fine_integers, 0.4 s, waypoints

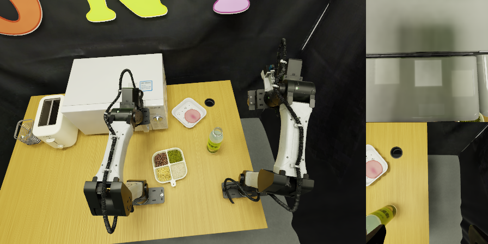R 271 -279 316, 48 -2 -88, -2 -100 1, 94. L 306 206 199, 50 -3 -87, -1 -100 2, 22. Camera -136 39 954, 47 -2 -88, -7 -100 -2
27054,-27858,31607,30311,-208,7722,9400,30564,20594,19917,30111,-92,7989,2151

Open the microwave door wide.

27054,-27857,31609,30311,-208,7723,9400,22875,22915,19889,29683,-3860,7047,0
